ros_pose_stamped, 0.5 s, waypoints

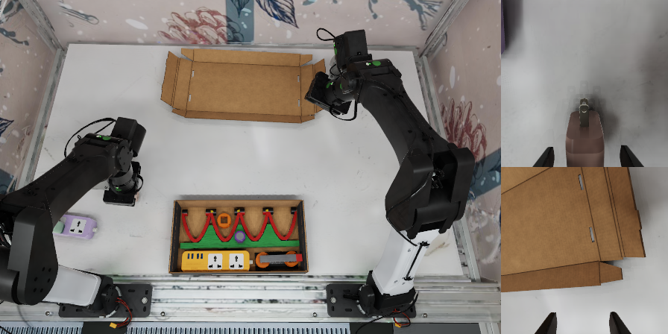R 472 -185 129, 38 26 -89, -24 -90 -37, 42. L 250 286 40, 1 21 -98, 100 -3 0, 51. Camera -12 -4 847, 38 -2 -92, 0 -100 2
right_pose: {position: {x: 0.4715, y: -0.1845, z: 0.1286}, orientation: {x: -0.959, y: 0.154, z: -0.173, w: 0.165}}
right_gripper: {position: 0.0416}
left_pose: {position: {x: 0.2500, y: 0.2860, z: 0.0403}, orientation: {x: -0.712, y: -0.694, z: -0.076, w: 0.072}}
left_gripper: {position: 0.0509}

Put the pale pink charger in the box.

right_pose: {position: {x: 0.4712, y: -0.1845, z: 0.1286}, orientation: {x: -0.959, y: 0.155, z: -0.173, w: 0.165}}
right_gripper: {position: 0.0420}
left_pose: {position: {x: 0.2497, y: 0.2857, z: 0.0399}, orientation: {x: -0.712, y: -0.694, z: -0.075, w: 0.071}}
left_gripper: {position: 0.0000}
